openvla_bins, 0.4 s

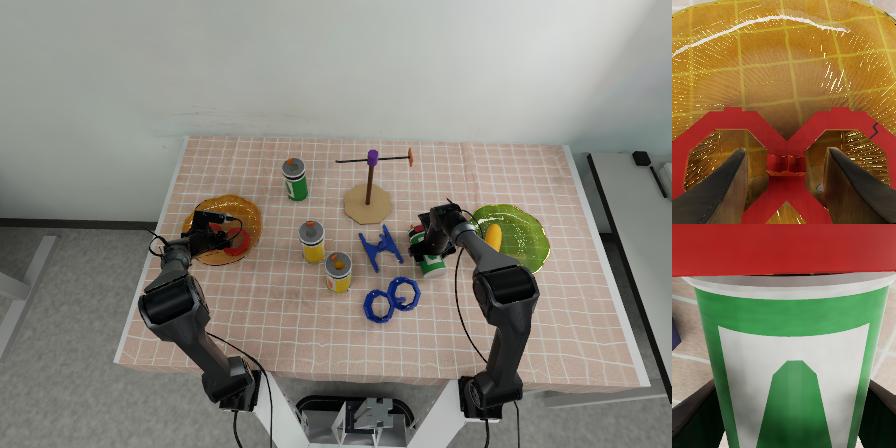R 273 100 1080, 4 55 83, 97 -22 10, 67. L -350 31 1099, 13 -17 98, 98 15 -10, 40. Camera 1034, -1 -49 -87

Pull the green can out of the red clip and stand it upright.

128 128 128 128 128 128 65 127 130 119 128 128 128 108
